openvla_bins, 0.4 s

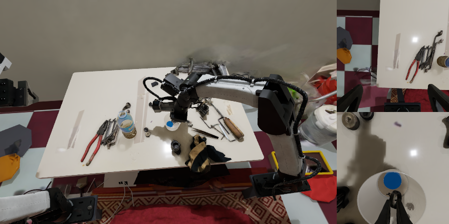R 29 35 747, -22 54 81, 13 -81 57, 9. L -442 -34 486, -5 12 99, 99 -10 6, 94. Camera 691, 0 -56 -83

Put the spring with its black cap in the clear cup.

128 131 132 128 128 128 9 128 128 128 128 128 128 255
